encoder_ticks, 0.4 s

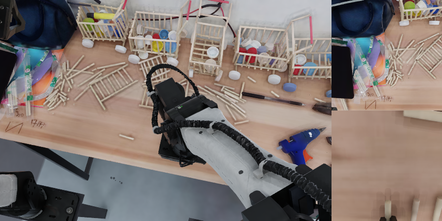R joints 40 88 45 -48 0 40, 178 -83 16, 0 0 -100, 0 -100 0, 3. L joints 13 77 97 -84 5 12, 274 279 293, 44 1 -90, 0 -100 -1, 94. Camera 20 -75 683, 36 7 -93, 20 -98 0
2498,3045,2566,1503,2048,2498,3,2197,2929,3157,1091,2109,2185,94

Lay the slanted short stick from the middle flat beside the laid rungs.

2495,3044,2565,1504,2048,2495,18,2197,2929,3157,1091,2109,2185,94
